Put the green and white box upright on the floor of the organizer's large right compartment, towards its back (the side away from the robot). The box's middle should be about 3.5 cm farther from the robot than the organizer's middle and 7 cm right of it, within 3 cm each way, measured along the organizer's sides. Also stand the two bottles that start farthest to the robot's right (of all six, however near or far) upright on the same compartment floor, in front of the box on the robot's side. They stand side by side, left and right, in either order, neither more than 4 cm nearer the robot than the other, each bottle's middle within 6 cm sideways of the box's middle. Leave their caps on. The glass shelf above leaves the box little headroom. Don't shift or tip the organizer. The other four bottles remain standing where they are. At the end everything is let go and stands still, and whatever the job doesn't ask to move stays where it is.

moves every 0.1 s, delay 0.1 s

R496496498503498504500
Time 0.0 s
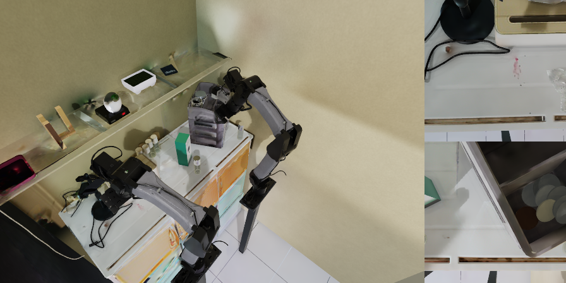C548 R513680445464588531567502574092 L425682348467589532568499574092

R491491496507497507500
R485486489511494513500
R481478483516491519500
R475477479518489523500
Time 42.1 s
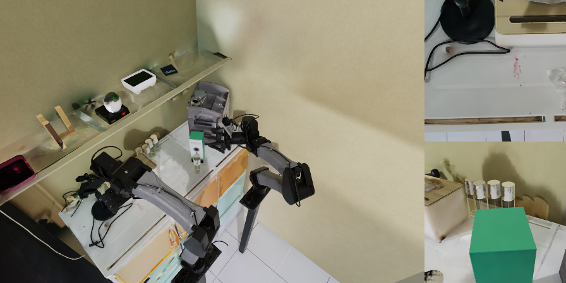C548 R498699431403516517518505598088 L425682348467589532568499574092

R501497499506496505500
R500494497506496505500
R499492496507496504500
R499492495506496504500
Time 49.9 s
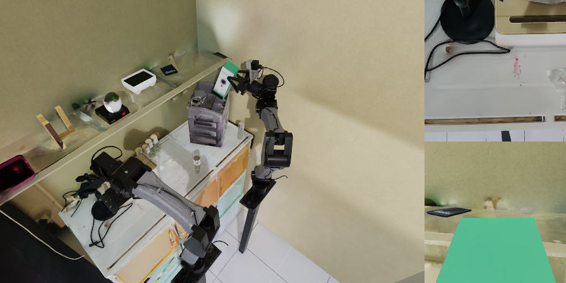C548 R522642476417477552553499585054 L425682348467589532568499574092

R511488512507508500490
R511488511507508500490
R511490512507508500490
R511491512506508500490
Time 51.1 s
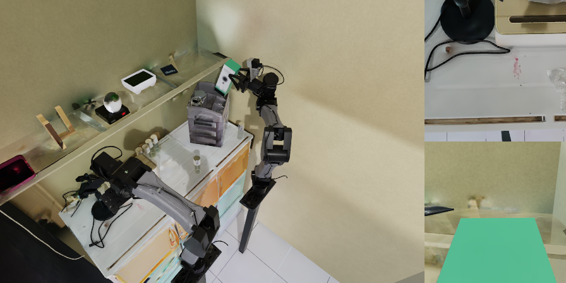C548 R524642481420476555557496582054 L425682348467589532568499574092

R504493501504503500490
R502496500
R501497500
hold
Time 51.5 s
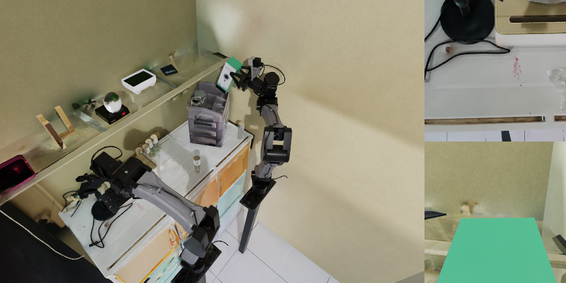C548 R526640481422474557560493580054 L425682348467589532568499574092

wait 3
R499503501
R497505503501499501490
R496507505502498501490
R496509505
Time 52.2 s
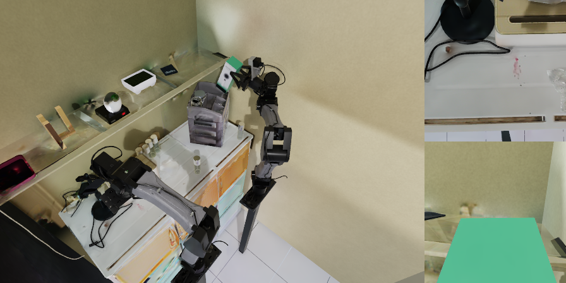C548 R526639481422473556560491579054 L425682348467589532568499574092

R496511505
R495513503
R494515504498498501490
R493519506497497501490
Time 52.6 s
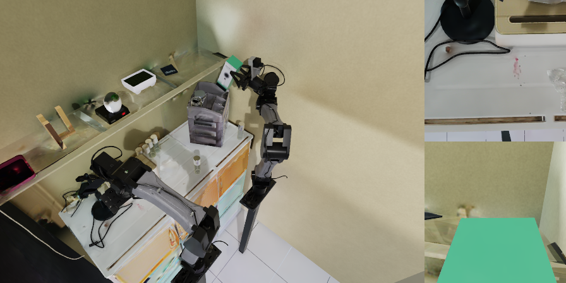C548 R526639483422470555560488579054 L425682348467589532568499574092

R493522507495497501490
R493522506495497501490
R493522505494497501490
R492522504494497501490
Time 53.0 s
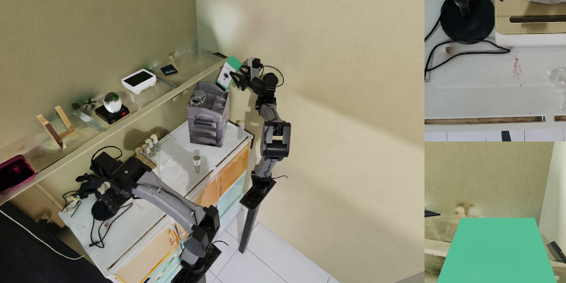C548 R526641484422470554560487579054 L425682348467589532568499574092

R492523505494497501490
R492525505493497501490
R493525506493497501490
R493525505493497501490
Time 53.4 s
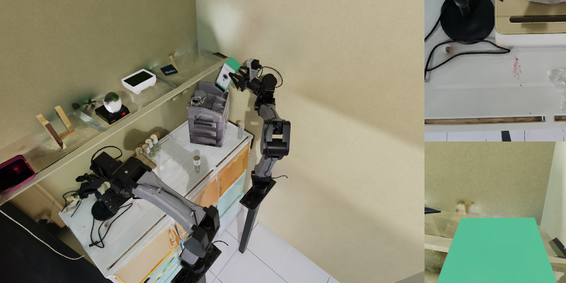C548 R525643486421470554559487580054 L425682348467589532568499574092

R492524504493497501490
R492524503493497501490
R492524504493497501490
R493523504493497501490
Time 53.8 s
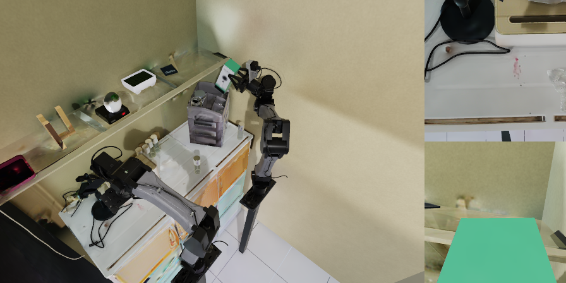C548 R524645486421471553559488580054 L425682348467589532568499574092

R493524504493497501490
R492525503492497500490
R491525503492497500490
R491525503492497500490
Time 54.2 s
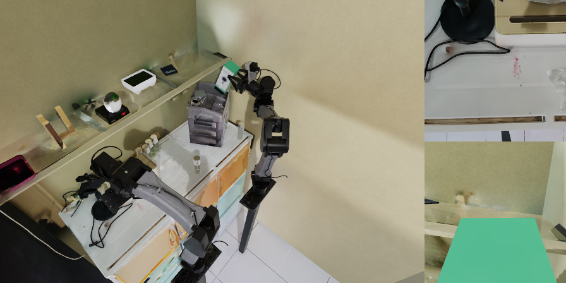C548 R524647488421471553558489581054 L425682348467589532568499574092

R492527504492497500490
R492528505491497500490
R491528504491497500490
R490526503491497499490
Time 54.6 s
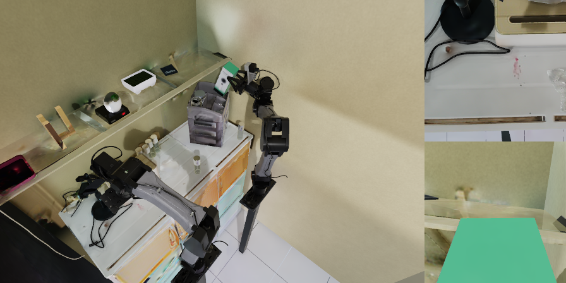C548 R523650489420473554558491581054 L425682348467589532568499574092

R491524502492497499490
R492522502492498499490
R493522502492498500490
R494522502492498500490
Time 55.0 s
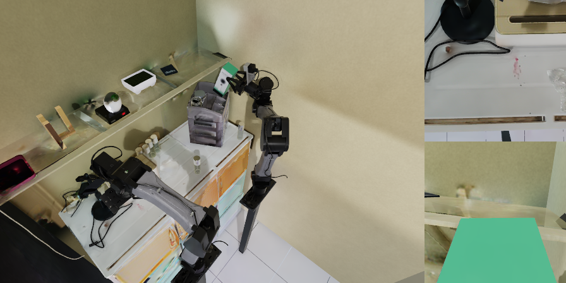C548 R522651489420473553557491582054 L425682348467589532568499574092

R494522502491498500490
R494522502491498500490
R495519502492498500490
R497512502495499500490
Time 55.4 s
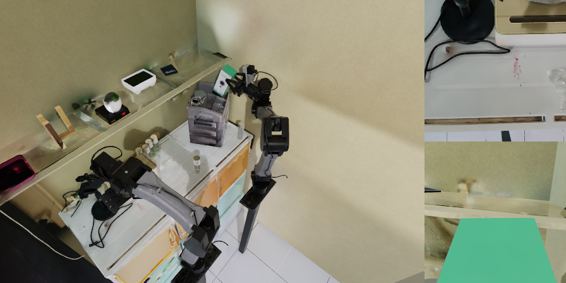C548 R521654489419475553556494582054 L425682348467589532568499574092

R499506501
R499503500
hold
hold
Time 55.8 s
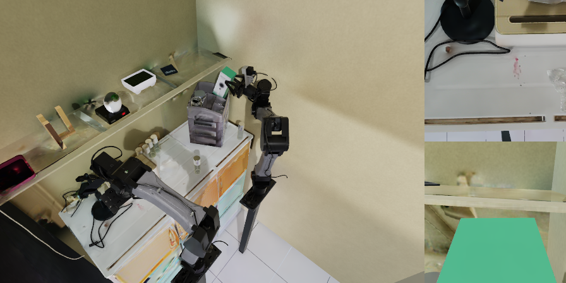C548 R521656489419477554556497583054 L425682348467589532568499574092

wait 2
R499502501499500499490
R499504503497500498490
R498507504496500497490
R497505504497500498490
R496502503497499497490
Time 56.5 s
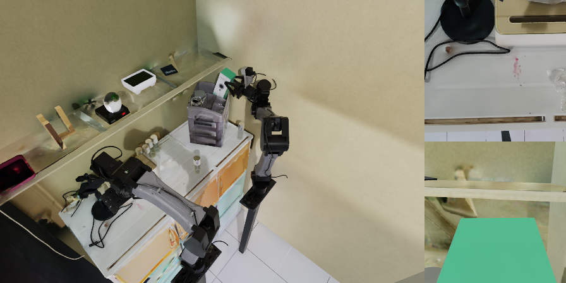C548 R520658490419479555556498583054 L425682348467589532568499574092

R495500504496499497490
R494500505495499496490
R493501505494499495490
R493501505494498495490
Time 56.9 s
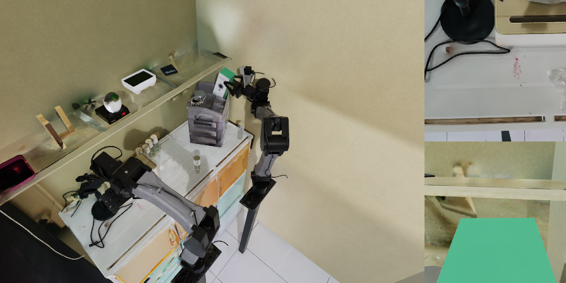C548 R519658491419482555556499583054 L425682348467589532568499574092

R493501504494498495490
R492501504494498495490
R491501504494497495490
R490501504495497495490
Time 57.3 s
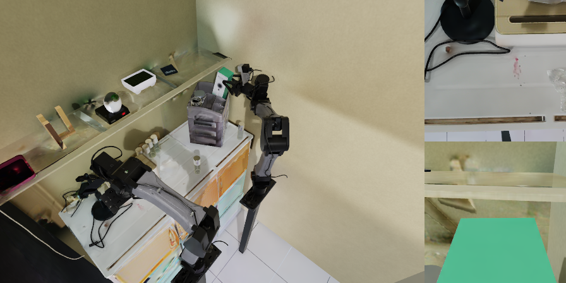C548 R518658492418488556556500583054 L425682348467589532568499574092

R490501505495497495490
R490501505495497495490
R490501505495496495490
R492501503496497496490
